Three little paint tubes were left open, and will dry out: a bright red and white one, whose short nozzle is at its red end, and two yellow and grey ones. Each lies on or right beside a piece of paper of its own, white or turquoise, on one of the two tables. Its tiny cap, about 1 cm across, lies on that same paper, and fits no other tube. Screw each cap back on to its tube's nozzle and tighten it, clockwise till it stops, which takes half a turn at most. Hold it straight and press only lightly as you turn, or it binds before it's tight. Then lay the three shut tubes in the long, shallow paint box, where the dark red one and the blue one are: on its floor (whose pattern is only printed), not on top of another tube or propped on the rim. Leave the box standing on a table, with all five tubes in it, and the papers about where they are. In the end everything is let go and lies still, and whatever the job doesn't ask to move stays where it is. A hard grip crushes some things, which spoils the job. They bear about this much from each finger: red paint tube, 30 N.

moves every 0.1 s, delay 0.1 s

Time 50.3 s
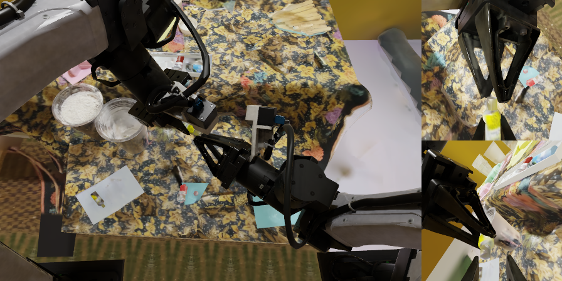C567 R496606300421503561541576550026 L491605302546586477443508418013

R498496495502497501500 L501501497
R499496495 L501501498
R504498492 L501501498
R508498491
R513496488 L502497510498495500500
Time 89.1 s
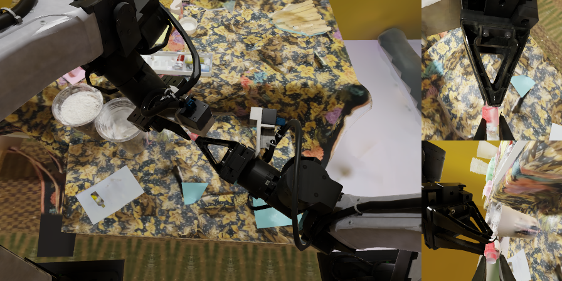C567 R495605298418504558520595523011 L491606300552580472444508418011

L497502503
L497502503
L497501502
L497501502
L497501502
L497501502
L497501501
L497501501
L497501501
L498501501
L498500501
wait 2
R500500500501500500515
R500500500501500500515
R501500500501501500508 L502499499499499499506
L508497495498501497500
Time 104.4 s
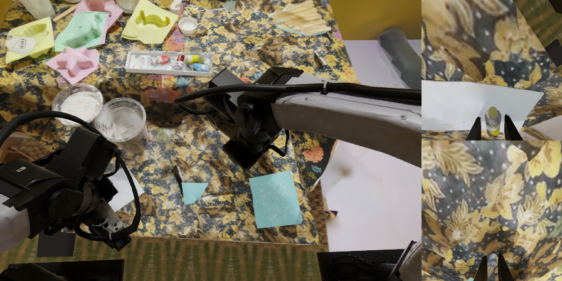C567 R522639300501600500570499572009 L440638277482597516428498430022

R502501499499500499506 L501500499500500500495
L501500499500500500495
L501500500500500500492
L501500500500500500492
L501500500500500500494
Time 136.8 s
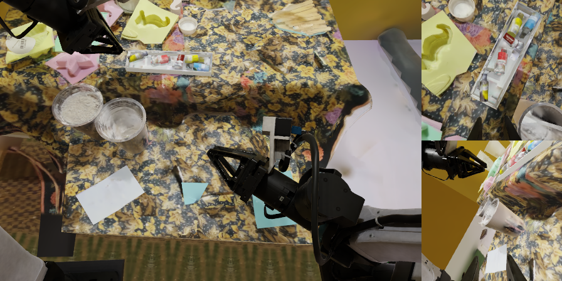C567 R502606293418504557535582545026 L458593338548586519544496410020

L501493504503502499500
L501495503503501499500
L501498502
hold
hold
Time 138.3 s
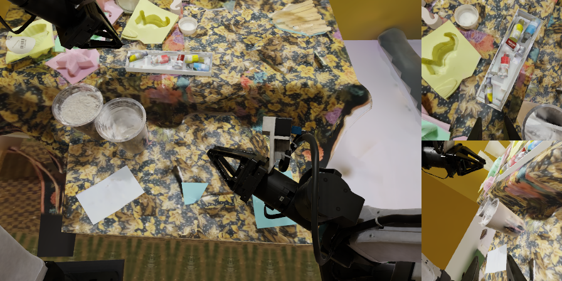C567 R502606293418504557535582545026 L458591340549585521542498409020

done
